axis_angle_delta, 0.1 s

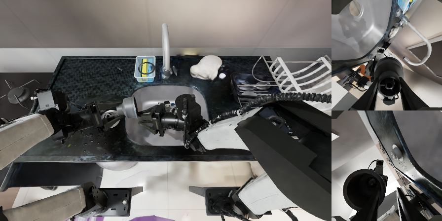R 262 97 105, 18 96 -22, -49 -11 -87, 35. L 277 163 144, 42 -88 -22, 65 13 75, 42. Camera 56 10 559, 46 -1 -89, -1 -100 1

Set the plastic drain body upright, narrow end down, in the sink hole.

right position: 0.7 0.9 0.6; rotation: 0.33 -0.70 -0.63 1.7; gripper: 3.6
left position: 0.0 0.0 0.0; rotation: 0.82 -0.57 -0.10 0.2; gripper: 3.8
